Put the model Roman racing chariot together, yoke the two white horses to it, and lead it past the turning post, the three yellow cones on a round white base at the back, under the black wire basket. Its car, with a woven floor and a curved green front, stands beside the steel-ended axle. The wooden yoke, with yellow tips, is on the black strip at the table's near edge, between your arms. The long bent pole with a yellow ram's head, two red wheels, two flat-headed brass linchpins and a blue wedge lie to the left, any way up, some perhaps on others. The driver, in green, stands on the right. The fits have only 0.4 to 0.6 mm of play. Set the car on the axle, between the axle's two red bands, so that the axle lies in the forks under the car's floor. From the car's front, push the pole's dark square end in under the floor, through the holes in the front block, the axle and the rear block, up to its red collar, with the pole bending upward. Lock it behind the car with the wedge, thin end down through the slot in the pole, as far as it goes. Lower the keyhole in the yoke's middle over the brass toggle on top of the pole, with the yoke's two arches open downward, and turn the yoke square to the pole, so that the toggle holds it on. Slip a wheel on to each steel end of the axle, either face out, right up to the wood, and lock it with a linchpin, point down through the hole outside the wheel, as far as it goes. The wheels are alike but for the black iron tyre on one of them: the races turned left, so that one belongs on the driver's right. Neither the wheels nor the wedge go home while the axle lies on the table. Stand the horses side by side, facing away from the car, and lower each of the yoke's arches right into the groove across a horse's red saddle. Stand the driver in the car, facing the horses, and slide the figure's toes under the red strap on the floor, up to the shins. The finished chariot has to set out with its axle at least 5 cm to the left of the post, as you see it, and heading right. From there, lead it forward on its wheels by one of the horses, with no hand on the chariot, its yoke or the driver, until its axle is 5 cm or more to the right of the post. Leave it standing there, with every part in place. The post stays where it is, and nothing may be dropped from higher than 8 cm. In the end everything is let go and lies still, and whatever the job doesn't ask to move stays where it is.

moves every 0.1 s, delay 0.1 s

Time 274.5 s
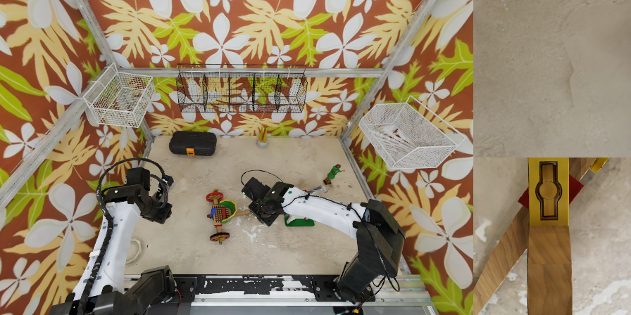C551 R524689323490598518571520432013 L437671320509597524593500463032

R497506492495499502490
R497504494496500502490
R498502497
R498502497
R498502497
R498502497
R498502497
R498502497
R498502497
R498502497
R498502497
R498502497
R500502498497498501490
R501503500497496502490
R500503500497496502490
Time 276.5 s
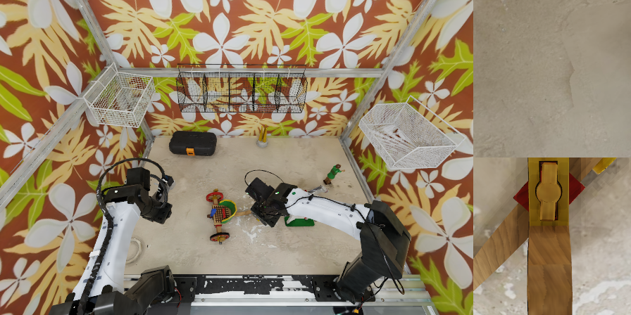C551 R526690321485598515578521441013 L437671320509597524593500463032

R504503496509469504490
R505503496509470503490
R505503496509470503490
R505503496509470503490
R506503496509470503490
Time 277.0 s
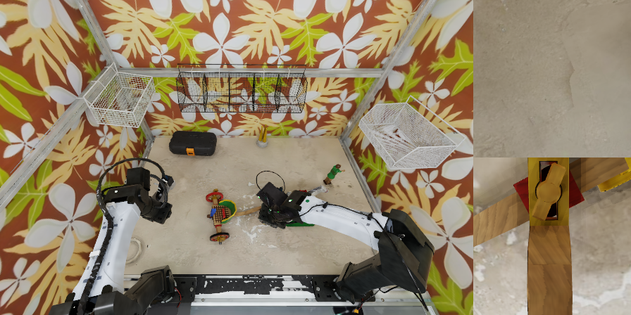C551 R531692319477596518592527473013 L437671320509597524593500463032

R506503496508470503490
R507503496508470502490
R508503495508471502490
R509503495505479501490
R509503495503486500490
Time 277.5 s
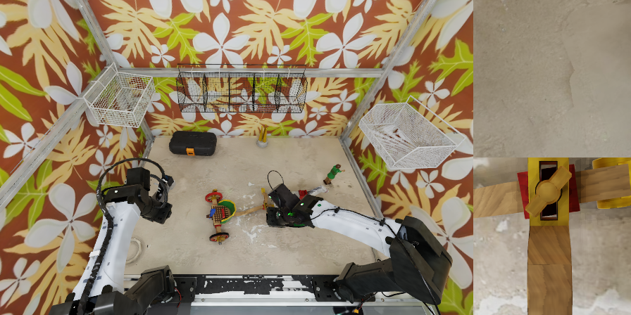C551 R535693319469593519595531505013 L437671320509597524593500463032

R506502495501492500490
R504502494500495499490
R504501496
R504501497
R504501497
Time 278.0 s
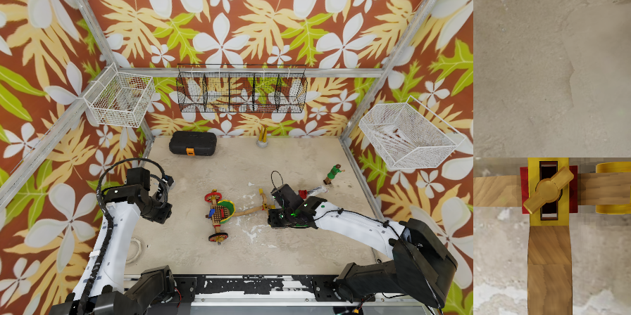C551 R536693318466592518594532514013 L437671320509597524593500463032

R504501497
R504501497
R504501498
R503501499
R503501499
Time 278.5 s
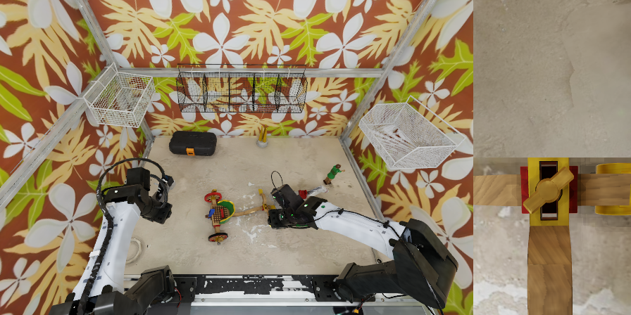C551 R536694318466592518594532516013 L437671320509597524593500463032

R503500499
R503500499
R502500500
R502501500
R502500500
R502500500
R502500500
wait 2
R504496496500504493490
R506492493501507487490
R506487491502508483490
R502482491504507483490
R501475495505505482490
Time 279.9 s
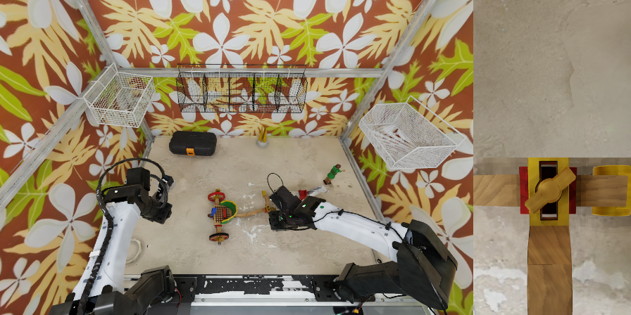C551 R538692315476596517597522510013 L437671320509597524593500463032

R503473496505503480490
R503471498505501479490
R504469500505499479490
R496472504506498485490
R488475507507497491490
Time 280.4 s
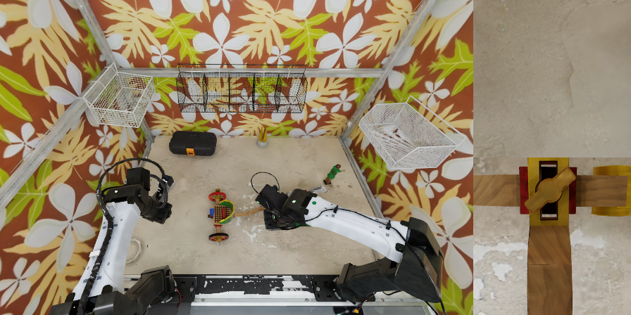C551 R537681313497598520600502508013 L437671320509597524593500463032

R488484507506497496490
R489489506506497499490
R490493506505498500490
R489493506505498501490
R489493506505498501490
